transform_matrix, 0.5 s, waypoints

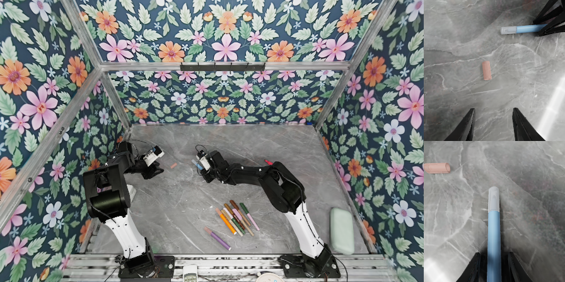R 420 100 15, 49 49 -72, 69 -72 -2, 36. L 403 318 73, 39 -58 -72, -81 -58 3, 41. Camera -113 57 903, 64 1 -77, 0 -100 -1
right matrix: 0.532 0.691 0.490 0.420 0.489 -0.723 0.488 0.100 0.691 -0.020 -0.722 0.015; gripper: 0.036
left matrix: 0.432 -0.813 0.391 0.403 -0.573 -0.582 -0.577 0.318 0.696 0.025 -0.718 0.073; gripper: 0.041

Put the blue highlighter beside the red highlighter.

right matrix: 0.526 0.698 0.485 0.420 0.501 -0.716 0.486 0.100 0.687 -0.013 -0.727 0.015; gripper: 0.000
left matrix: 0.433 -0.813 0.390 0.403 -0.574 -0.582 -0.576 0.318 0.695 0.026 -0.718 0.073; gripper: 0.056
